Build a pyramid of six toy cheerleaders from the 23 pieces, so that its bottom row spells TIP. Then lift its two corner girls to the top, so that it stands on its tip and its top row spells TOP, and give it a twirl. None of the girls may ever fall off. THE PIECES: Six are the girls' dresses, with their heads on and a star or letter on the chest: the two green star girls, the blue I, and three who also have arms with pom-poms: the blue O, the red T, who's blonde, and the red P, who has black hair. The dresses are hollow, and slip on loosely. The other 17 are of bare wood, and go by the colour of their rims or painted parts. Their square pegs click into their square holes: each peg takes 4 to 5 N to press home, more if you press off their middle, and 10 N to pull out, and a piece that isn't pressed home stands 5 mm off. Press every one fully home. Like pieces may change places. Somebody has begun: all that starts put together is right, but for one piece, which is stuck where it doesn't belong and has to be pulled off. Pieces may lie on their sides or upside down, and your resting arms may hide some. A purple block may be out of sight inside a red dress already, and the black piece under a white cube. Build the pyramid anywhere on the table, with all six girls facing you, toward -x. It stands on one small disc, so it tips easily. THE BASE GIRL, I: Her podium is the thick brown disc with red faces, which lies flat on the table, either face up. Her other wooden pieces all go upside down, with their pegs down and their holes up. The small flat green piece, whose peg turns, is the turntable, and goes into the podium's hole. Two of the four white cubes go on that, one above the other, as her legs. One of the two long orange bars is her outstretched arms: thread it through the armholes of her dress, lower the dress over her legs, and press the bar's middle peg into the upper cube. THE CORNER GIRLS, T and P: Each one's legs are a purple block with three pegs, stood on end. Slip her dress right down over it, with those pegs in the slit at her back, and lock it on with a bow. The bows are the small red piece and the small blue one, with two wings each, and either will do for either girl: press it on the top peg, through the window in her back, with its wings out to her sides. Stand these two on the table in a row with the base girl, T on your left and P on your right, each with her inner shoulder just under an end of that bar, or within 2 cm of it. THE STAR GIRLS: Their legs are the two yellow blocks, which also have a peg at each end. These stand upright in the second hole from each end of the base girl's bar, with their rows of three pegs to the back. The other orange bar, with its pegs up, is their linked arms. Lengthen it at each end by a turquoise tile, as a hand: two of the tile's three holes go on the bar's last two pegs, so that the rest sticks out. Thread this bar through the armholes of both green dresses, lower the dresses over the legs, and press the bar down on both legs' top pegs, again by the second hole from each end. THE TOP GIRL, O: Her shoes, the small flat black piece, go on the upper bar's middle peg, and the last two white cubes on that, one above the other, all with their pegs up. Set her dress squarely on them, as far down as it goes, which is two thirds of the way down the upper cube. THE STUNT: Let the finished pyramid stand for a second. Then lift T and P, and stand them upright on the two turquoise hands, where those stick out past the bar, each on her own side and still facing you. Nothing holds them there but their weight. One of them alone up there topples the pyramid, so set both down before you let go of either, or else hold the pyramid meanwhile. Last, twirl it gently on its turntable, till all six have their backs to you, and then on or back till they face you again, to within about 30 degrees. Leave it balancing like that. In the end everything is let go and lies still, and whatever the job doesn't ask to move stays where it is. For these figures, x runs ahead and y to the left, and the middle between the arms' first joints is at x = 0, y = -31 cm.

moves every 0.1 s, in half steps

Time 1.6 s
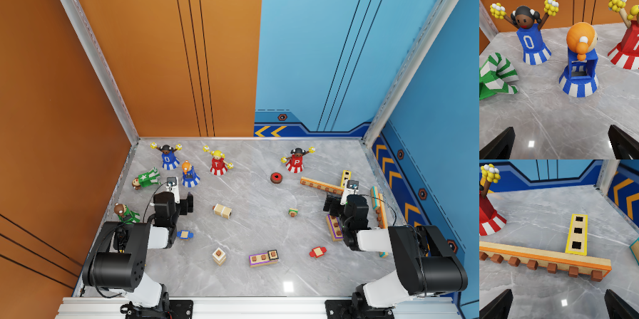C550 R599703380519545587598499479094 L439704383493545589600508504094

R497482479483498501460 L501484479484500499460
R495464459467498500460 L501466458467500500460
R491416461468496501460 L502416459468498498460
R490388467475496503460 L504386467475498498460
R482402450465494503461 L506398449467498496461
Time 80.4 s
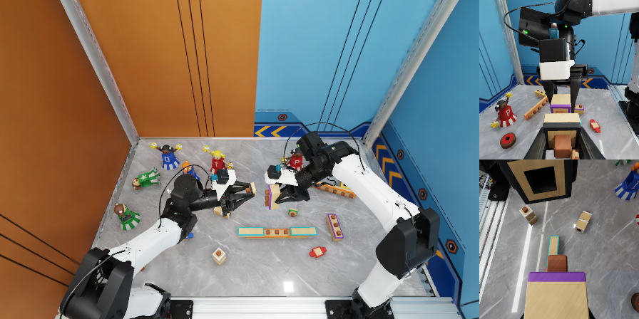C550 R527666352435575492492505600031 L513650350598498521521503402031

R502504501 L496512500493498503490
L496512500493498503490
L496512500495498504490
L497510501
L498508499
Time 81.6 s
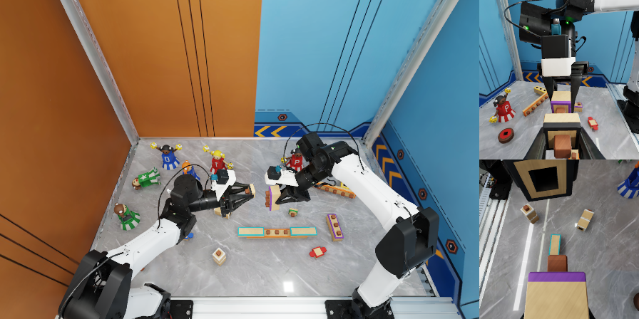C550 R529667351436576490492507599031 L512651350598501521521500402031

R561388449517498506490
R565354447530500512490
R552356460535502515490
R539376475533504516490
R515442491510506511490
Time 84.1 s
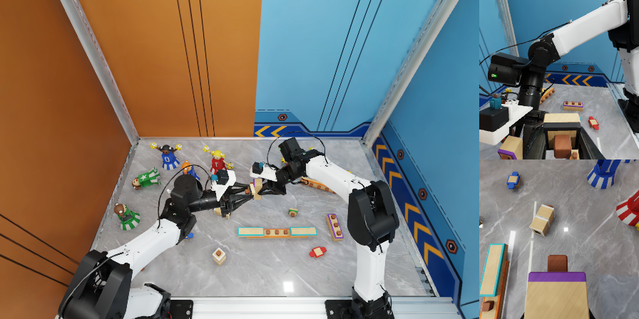C550 R516693377431572500502502600031 L512652350598501521521500402031

R452524553511500509490
R457518549511500509490
R460512544509502508490
R469500534509502508490
R474498526509502508490
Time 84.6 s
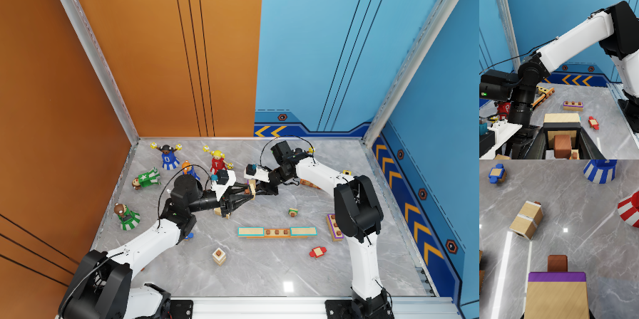C550 R511701381430572500502502600031 L512652350598501521521500402031

R479496522509500508490
R480500520508500505490
R480506516506500506490
R484508511504500505490
R486506510
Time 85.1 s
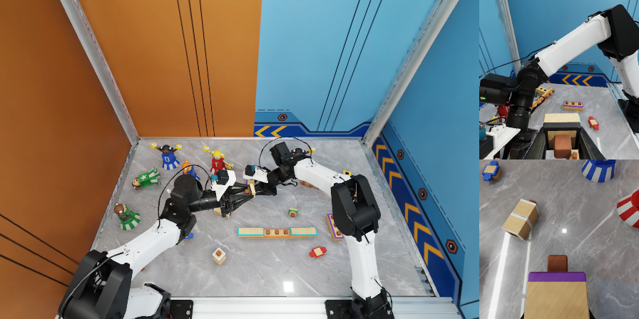C550 R511703383430571500502501600031 L512652350598501521521500402031

R488506507502500504490
R489510502
R490508501
R490506501
R490500505
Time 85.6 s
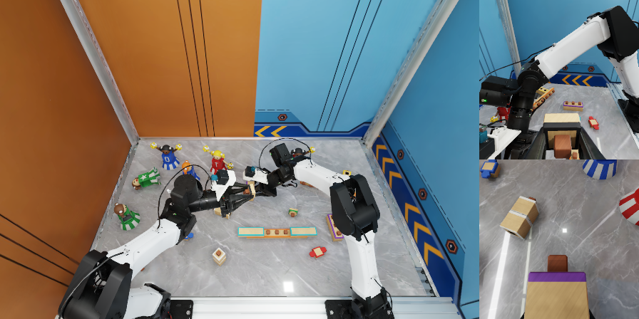C550 R511705383430571500502501600031 L512652350598501521521500402031

R490498505
R488498504
R490498505
R490498505
R490498505
R488498504
R488498504
R490498505
R490498505
R488498504
R488498504
R490498505
R490498505
R490498505
R488498504
R490498505
R491498504
R491498504
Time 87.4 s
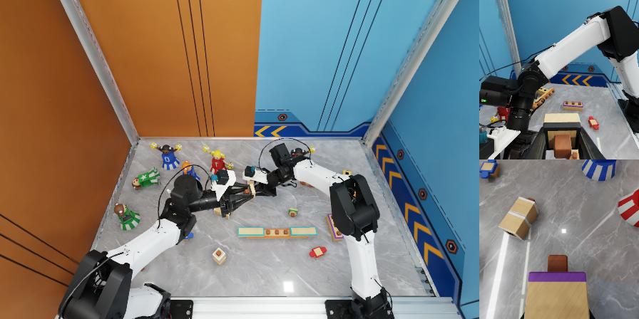C550 R510705383430571501501500600031 L512652350598501521521500402031

R492498502
R492498502
R492498502
R492498502
R492498502
R492498502
R494500501
hold
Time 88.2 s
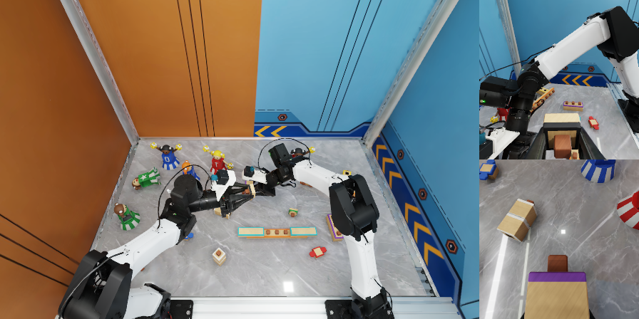C550 R509705383429571501502500600031 L512652350598501521521500402031

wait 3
R497504501
R496508500
R496510500
R497510498
R498510496
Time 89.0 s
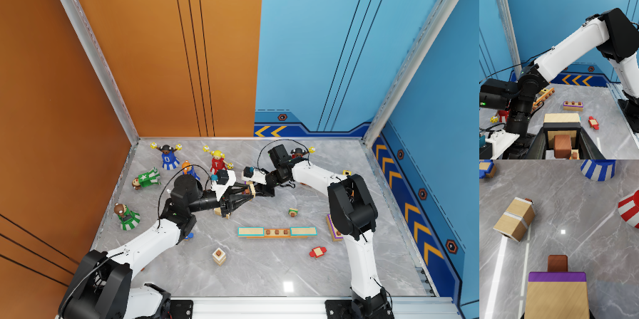C550 R509706383429570501502500600031 L512652350598501521521500402031

R499508497
R499510494
R499506497
R499502497
R499504497
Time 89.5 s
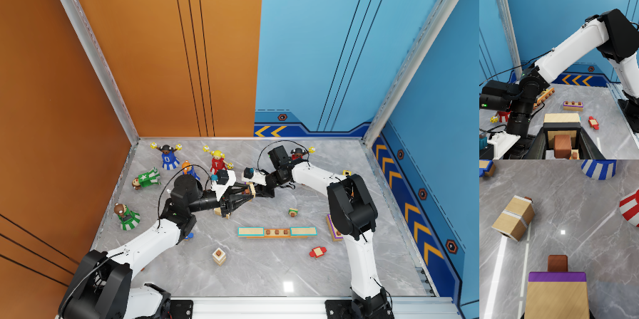C550 R509707383429570502502500600031 L512652350598501521521500402031

R500504496
R500504496
R500504496
R500504496
R500504496
R500504496
R500504496
R500504496
R500504496
R502496501500500500532
R501488506502502501532
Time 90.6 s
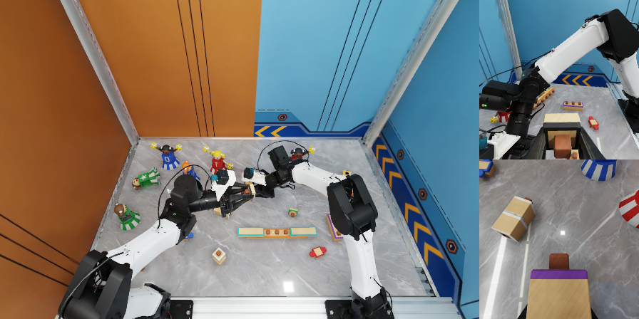C550 R509707383428570502502499600048 L512652350598501521521500402031

R502490504502500501527
R503492499500500500500
R519480496498498499500
R534466491
R548452492 L498514506493496503490
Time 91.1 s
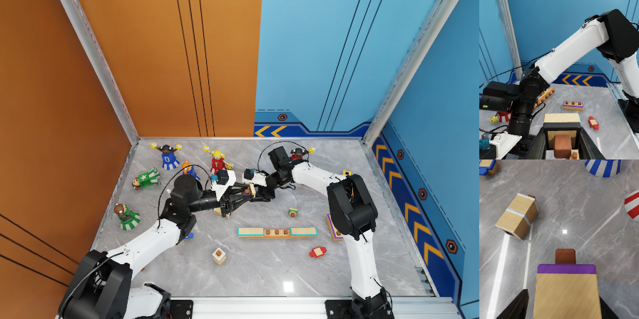C550 R510708382429571499501502600062 L512652350598501521521500402031

R555436492500498500500 L496526510488494507490
R556414502 L515538533479488518490
R549398505505500503500 L533546552473486528490
R532408506507500504500 L533534552478486527490
R538412522508506505500 L542536553478488534490
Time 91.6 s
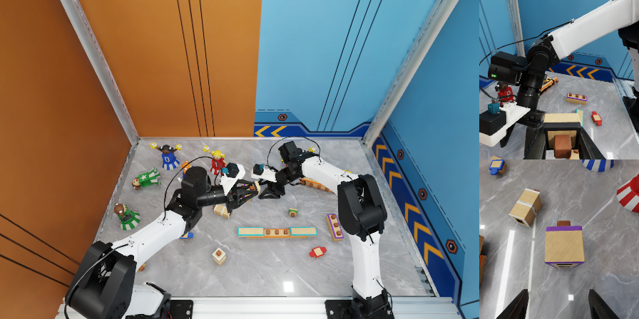C550 R518702382430572498503505600062 L516657356596514526527491404031

R551418535510510506500 L546546551475488539490
R547428535511510505500 L538538541481492533490
R557428541511514505500 L533546530482492536490
R563428543511514505500 L528552523482494539490
R568428546512516503500 L533544526484496537490
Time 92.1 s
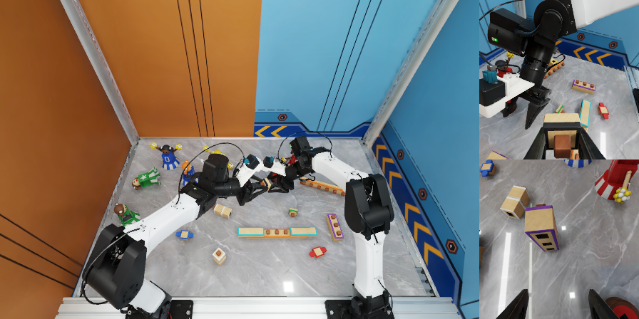C550 R528698388430572504512506599062 L525663363589536527534486407031

R579426548512518503500 L533546519485498538490
R584428544512520503500 L529550511487500539490
R585426542512520503500 L528550508489500540490
R563430531512514503500 L517540506492500531490
R564428529512514503500 L513542501492502531490
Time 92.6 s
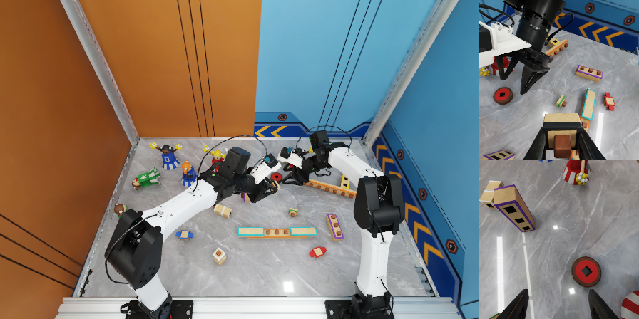C550 R543695396431571514525505597062 L531670364580556523536486408031

R570428528511514502500 L513544499493504533490
R584426532512518500500 L520544498494506536490
R570428528513514501500 L515536498495506530490
R573432523512514500500 L510540492495506530490
R573432520512514500500 L506542490494506532490
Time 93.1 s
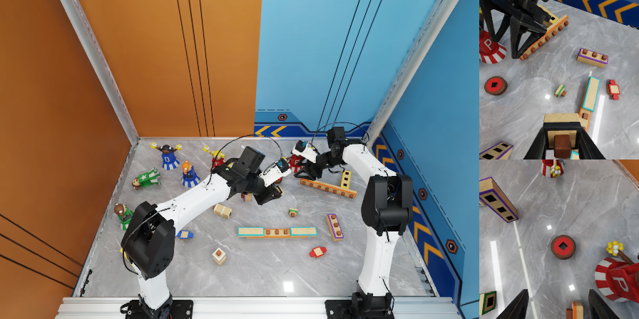C550 R556693401433571521535505593062 L535676363570568519536489407031

R583426522514518500500 L509542489495508535490
R569432518514514500500 L505536492496508528490
R546436513514508500500 L505546482495510535490
R520438510514502500500 L502554478494512543490
R506442506514500500500 L503560473495516549490
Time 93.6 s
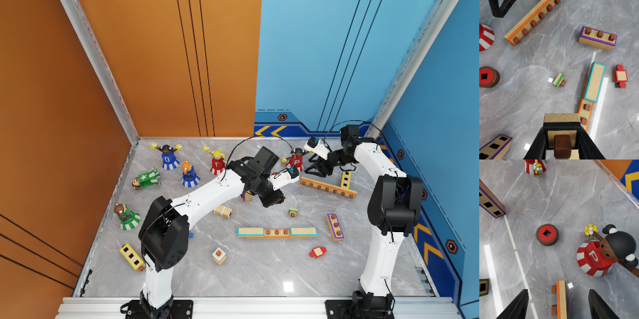C550 R567690404435571528543504590062 L537683361555582514533494406031

R504444505513498499500 L498568463492520554490
R503446502513498499500 L482570458492522557490
R503446502513498499500 L476566459492522557490
R503448502512498500500 L469562456494524558490
R503448502512498500500 L467556455494524558490
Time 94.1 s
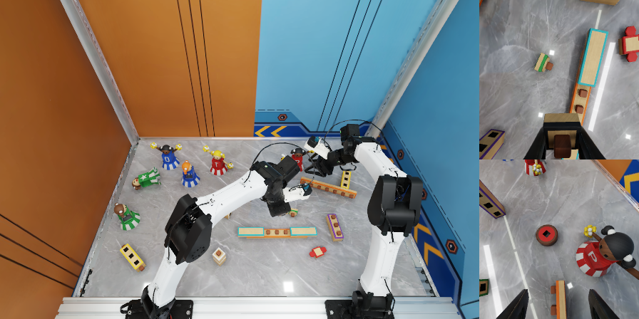C550 R567689404435571528543504590062 L538694354529595506520500402031

R503448502512498500500 L465552454495526556490
R503448502513498499500 L462550455493526555490
R503448502513498499500 L470548462496524547490
R503452502512500500500 L477546469496522540490
R503460502510500499500 L480534480496516528490
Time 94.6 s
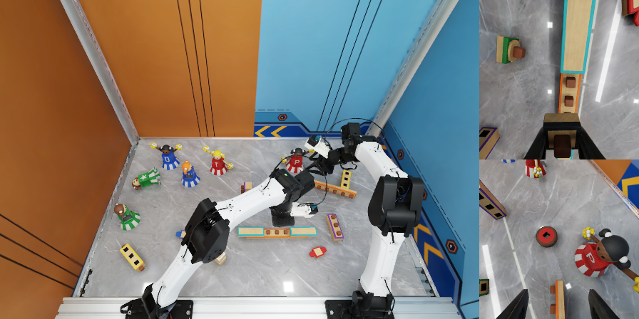C550 R567688405435571529543502590062 L536701347506600503506503400031

R503464502509500501500 L488530490498510518490
R503464502509500501500 L492528495498506511490
R503464502509500501500 L497530498498504506490
R503464502509500501500 L498536496497504505490
R503464502509500501500 L496532495496502507490
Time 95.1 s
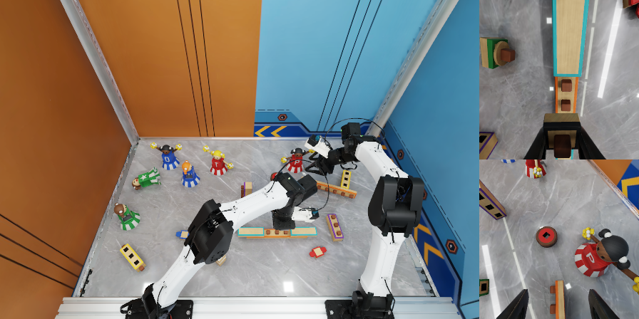C550 R567687405435571529543502590062 L537704346504600504503504400031

R503464502509500501500 L492530495495502508490
R502468501507500500500 L488532492495502508490
R502476501 L485536490494502510490
R502488501 L484536488492502512490
L487526491494502510490
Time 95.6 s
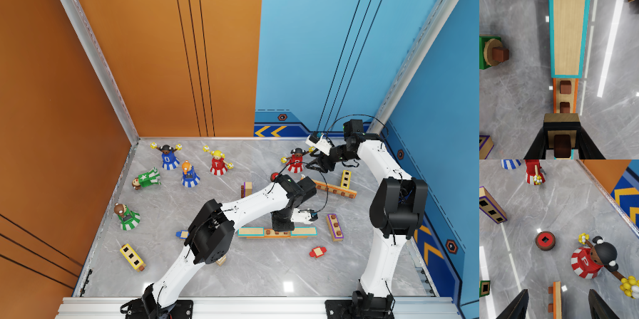C550 R566682405435569532543498590062 L536706346503600503503503400031

R501504498 L490524494495502508490
R501504498 L490524494495502508490
R501504498 L490524494495502508490
R503504499 L488524492495502508490
R503504499 L488524492495502508490
R501504498 L491520492495502508490
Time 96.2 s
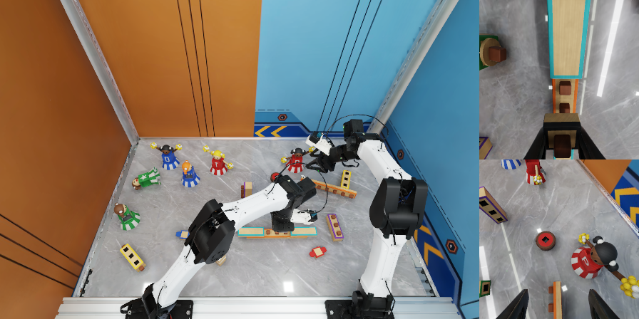C550 R566682405435569532543499590062 L536707346502600503503503400031

R501504498 L492516495496502507490
R501504498 L492514495496502507490
R503504499 L493512496497502505490
R503504499 L493512496497502505490
R501504498 L493512496497502505490
R501504498 L493512496497502505490
R501504498 L494512494497502505490
R503504499 L496510495
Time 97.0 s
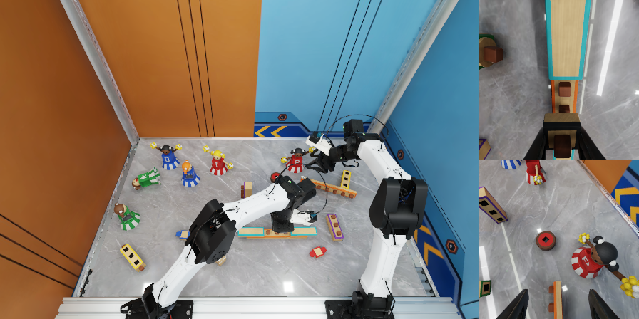C550 R566682405435569532543499590062 L536708346501600502502502400031

R501504498 L495508497
R501504498 L495504497
R500504500 L495502497
R501504498 L495500497
R501504498 L495500497
R503504499 L495500497
R503504499 L495500497
R501504498 L495500497
L495500497
R501504498 L497500498
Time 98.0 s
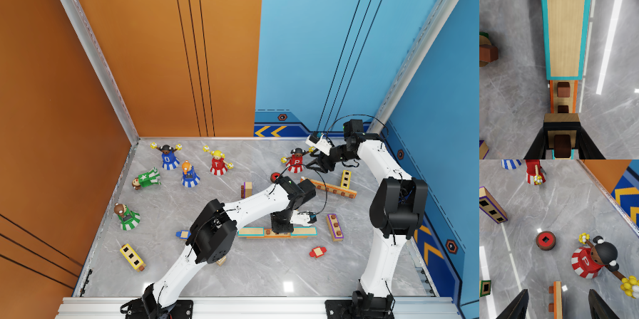C550 R566682405435569532543499590062 L535709345500600501502501400031

R503504499
R503504499
R501504498
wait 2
R501504498
hold
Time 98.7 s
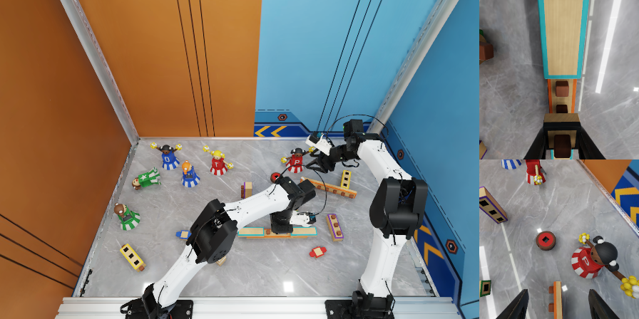C550 R566682405435569532543499590062 L535709345499600501502501400031

R501504498 L502496501
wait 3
L500504500
L498510499499500497490
L498510499
L498508499
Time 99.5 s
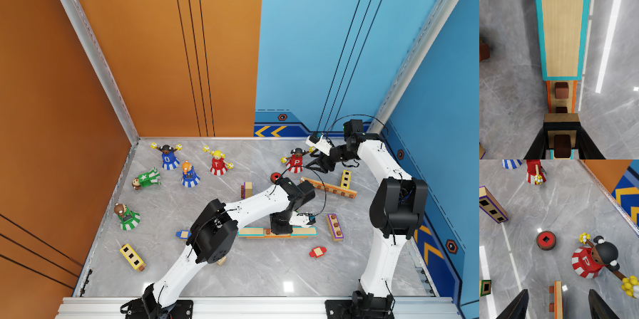C550 R566683405435569531543499590062 L534710345498600501502501400031

hold
hold
hold
hold
hold
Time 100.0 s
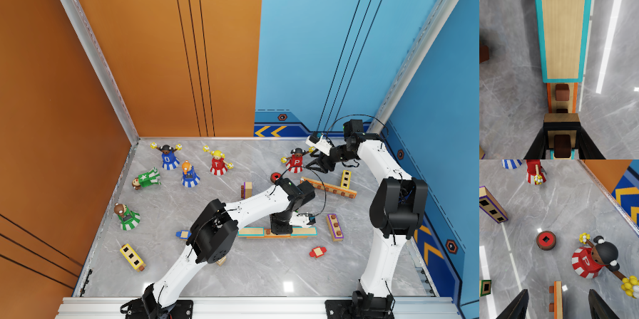C550 R566683405435569531543499590062 L535711345499600501501501400031

L499496497
L501492498
L502490501
L502486501
L503486499
L504490500
L504492500
L503494502
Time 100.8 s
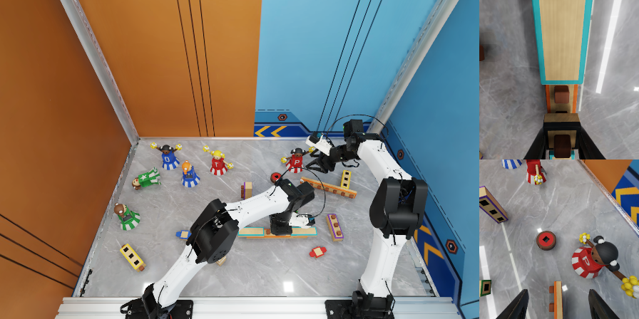C550 R566683405435569531543499590062 L534712345499600501501501400031

L502498501
L501500498
L498502499
L500496500
L500492500
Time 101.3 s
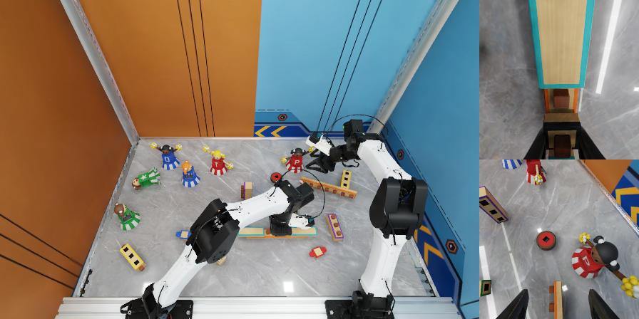C550 R566683405435569531543499590062 L534713345499600501501501400031

L500490500
L500490500
L500490500
L500490500
L500490500
L500492500
L500492500
L500492500
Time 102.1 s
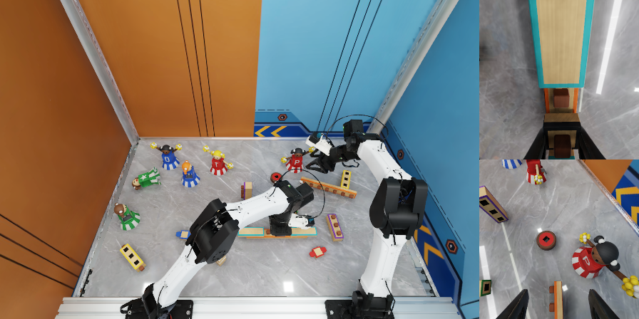C550 R566683405435569531543499590062 L534713345499600501501501400031

L500492500
L502492501
L500492500
L500492500
L500494500
L500494500
L500494500
L500496500
L500496500
L500494500
L500496500
L500496500
L500496500
L500496500
L500496500
L498508499496500502490
L495522497495500504490
L493534496493500507490
L490546494492500509490
L488558492491500511490
L487568491490500512490
L488564492490500512490
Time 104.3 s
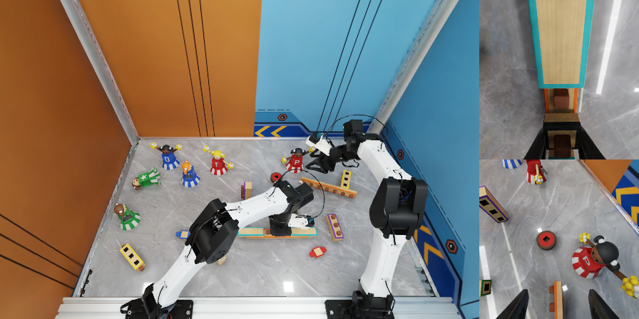C550 R566683405435569531543499590062 L534713345499600501501501400031

L488562492490500512490
L488562492490500512490
L488562492490500512490
L492548495492500509490
L495534497496500507490
L498518499499500502490
L502504501503500499490
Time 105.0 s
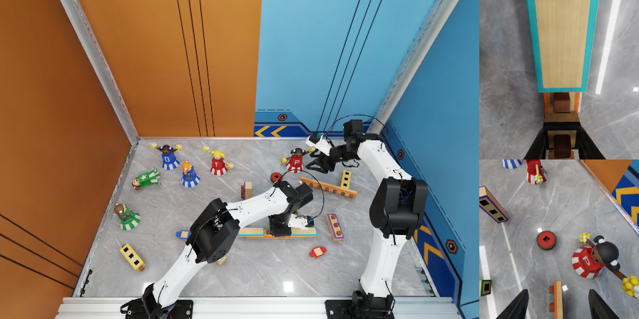C550 R566683405435569531543499590062 L534715345499600500501500400031

L500504500
L499504502
L500506500
L500504500
L499504502
L499504502
L500504500
L501504503
L499506502
L500506500
L500504500
L499506502
L499504502
L500504500
L499504502
L499504502
L500506500
L499504502
L499504502
L500504500
L502504501
L502506501
L500506500
L500504500
L500506500
L500500500500500500532
L500496500500500500532
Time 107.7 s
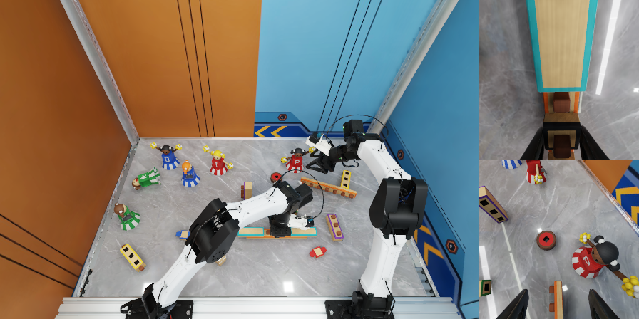C550 R566683405435569531543499590062 L534715345500600500501500400047

L497496498499500502527
L492496495
L488476492497500505500
L483456489496500507500
L492436495
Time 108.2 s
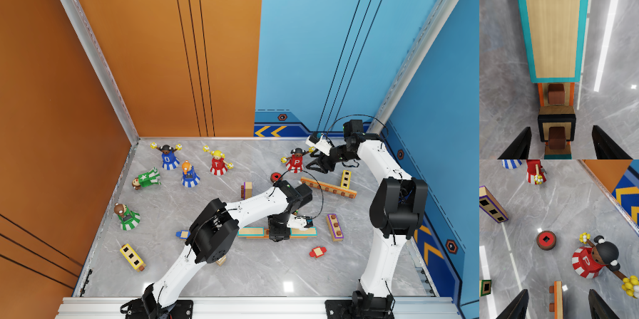C550 R566683405435569531543499590062 L533713344497600498501498400061

L500426500500500500500
L492426512503494495500
L480436520503488495500
L460434534503478492500
L452424545506472487500
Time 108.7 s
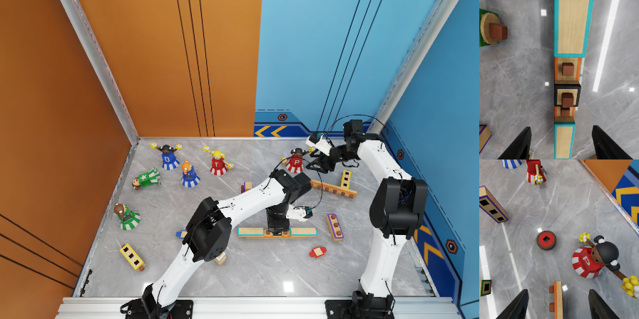C550 R566683405435569531543499590062 L530703348500600499506499400061

L458426540506474487500
L452430534508474488500
L450440527504474490500
L441444529504470490500
L457456523503476492500
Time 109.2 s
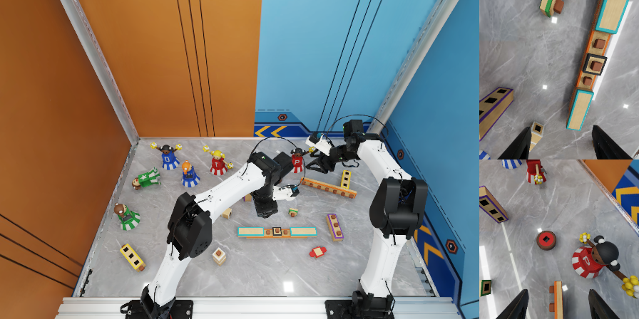C550 R566683405435569531543499590062 L521692356506600504521502402061

L452454519503476492500
L450452518504476490500
L438446520504472490500
L449452520505476492500
R501502498 L449452517505474492500
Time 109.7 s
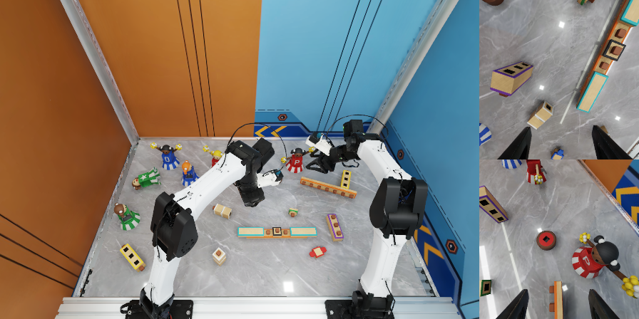C550 R566683405435569531543499590062 L509682362511599509537504407061

R502504497497500498500 L446456513505474492500
R503506495 L434452515505470489500
R503504495 L446458513505474492500
R477504488496492491500 L446456513506474490500
R449504479494486487500 L444458509506472490500
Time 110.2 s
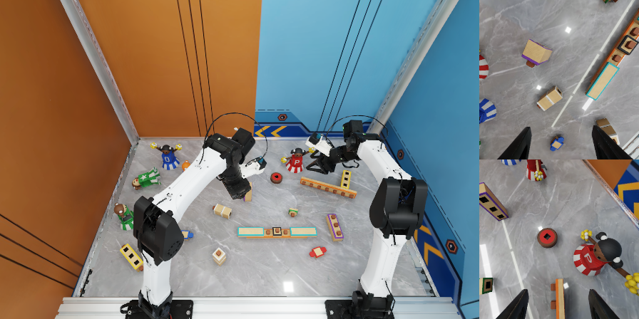C550 R566684403437572529542500591062 L498675365514598513551505414061

R427502473493480481500 L432456509508468488500
R437496479497482486500 L447462509508474491500
R440496478497482486500 L448460507509474489500
R442500475497482486500 L446462506510472488500
R433496474496480483500 L433462505510468488500
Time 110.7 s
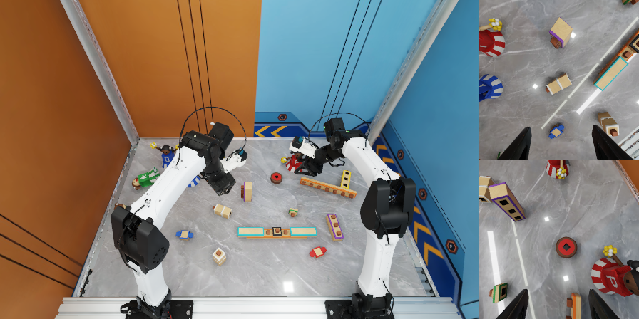C550 R553684398440578520531499595062 L484669365515597519565504424061

R419496467499476483500 L424458508513464487500
R415496462499474483500 L429456504516466486500
R424498459498476480500 L432462502516466486500
R430498460500478481500 L433468497516466486500
R433498457500478481500 L434470496516466486500
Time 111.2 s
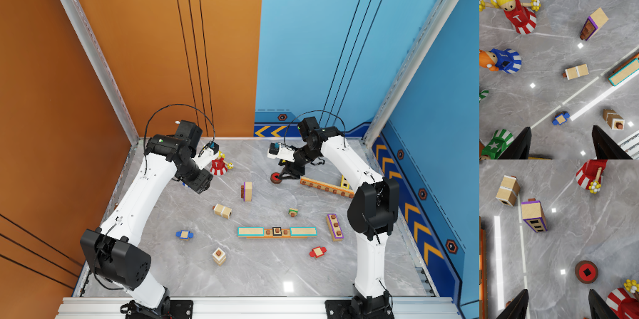C550 R537683391445583511515497599062 L469663364516595528579505439061

R432500454500476481500 L437472495517466487500
R433500453501474479500 L438474494517466487500
R435500449503474481500 L439478492517466487500
R437502446503476481500 L439478492517466487500
R441502444503474481500 L443482490519466489500
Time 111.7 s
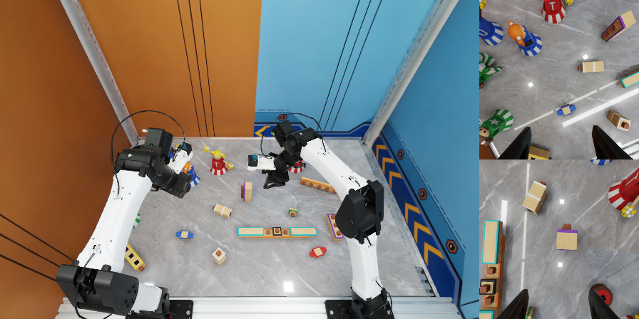C550 R520682379455589502496495600062 L453660359513591538592504460061

R440502445505474482500 L444484488521466490500
R443502445506474480500 L445488486521466490500
R446504440506474480500 L446488484521466490500
R447504438507474481500 L448490486521466490500
R450506437507474481500 L450492485520468491500
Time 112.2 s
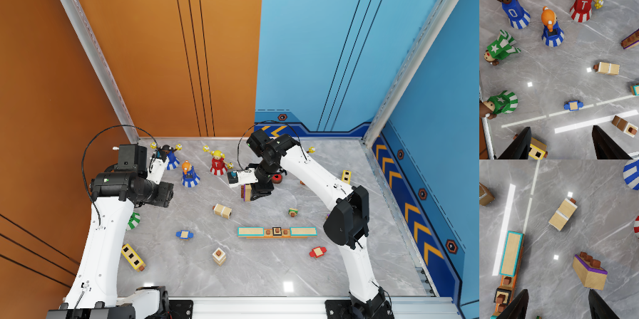C550 R508683368463593499479493597062 L442660353508588547598502479061

R451506436509474482500 L452496482520468491500
R451506436509472482500 L455500478519468493500
R455506433509472482500 L457504475519468493500
R456506434511472483500 L471498489515478495500
R461510430512472481500 L485494502511488498500
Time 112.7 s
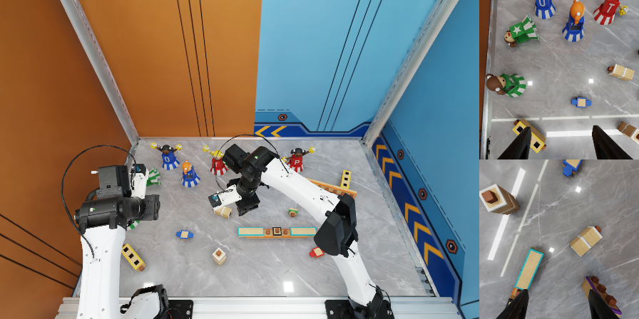C550 R496684351474596498458491590062 L433662344501584554600499499061

R463508431512472481500 L495492516507496500500
R466508431512472484500 L496494517507498500500
R467508429512472484500 L495494516506498499500
R473510431512472484500 L495494516506498499500
R474510429514472485500 L496492517507498500500
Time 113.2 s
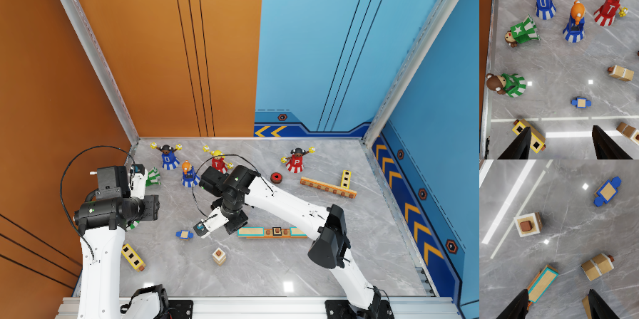C550 R488685335482598500440489579062 L432662344501584555600499500061

R473510431513472487500 L496492517506498502500
R477510440512476489500 L496492517506498502500
R479514451510480492500 L496492517506498502500
R480516464509486494500 L496492517506498502500
R481516474507488497500 L496492517506498502500
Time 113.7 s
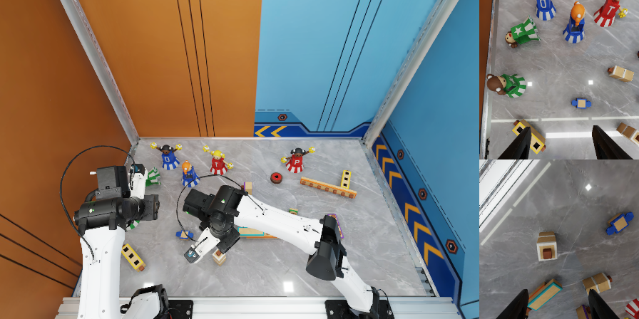C550 R483686323486599504429487569062 L432662344501583555600499500061

R485518483506492499500 L496494514
R492524490504494498500 L495496511
R498528496 L497498505
R501522498502498497500 L498498503
R499516497
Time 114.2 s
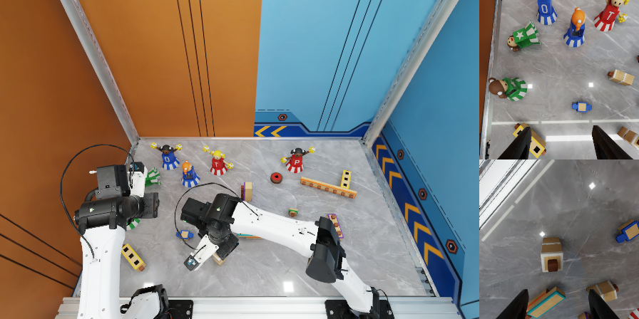C550 R483692321489599504427489568062 L432661346500582557600499501061

R498508496502498501500
R500512496
R499506494500498500500
R496498495
R495490497
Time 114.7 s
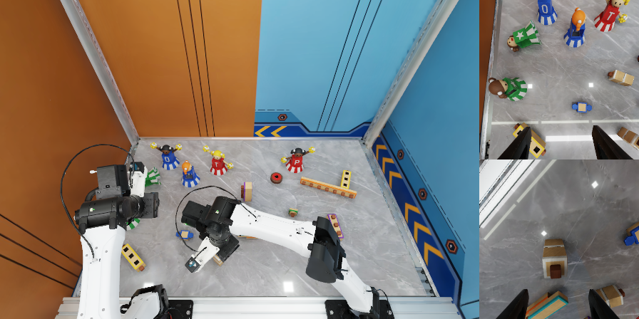C550 R484695321490599503427491568062 L432661346500582557600499501061

R495490497
R495490497
R495490497
R495490497
R495490497
R495490497
R495490497
R495490497
R495490497
R495490497
R496492500
R497492501
